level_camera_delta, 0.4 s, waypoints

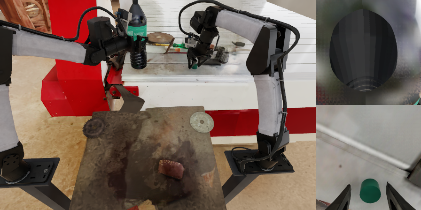R 193 385 698, -10 97 21, 90 0 44, 50. L -81 256 702, 60 2 80, 80 0 -60, 92. Camera 599, 2 69 73, 100 -3 0

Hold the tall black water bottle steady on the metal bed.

R500497500500501500499 L500501500500500500500
